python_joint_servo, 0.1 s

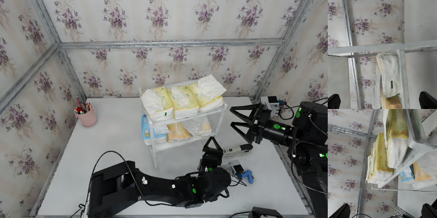R joints -8 50 63 -34 -58 58, 243 -194 386, 61 77 -18, 8 -29 -95, 83. L joints -80 115 71 31 -66 79, 242 -146 209, 97 -22 -9, -8 4 -100, 93. Camera -115 23 807, 69 2 -73, 1 -100 -1
right.servo_j([-0.138, 0.876, 1.099, -0.587, -1.010, 1.019])
right.gripper.move(0.083)
left.servo_j([-1.388, 2.001, 1.242, 0.537, -1.150, 1.382])
left.gripper.move(0.093)

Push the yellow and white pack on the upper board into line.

finish()
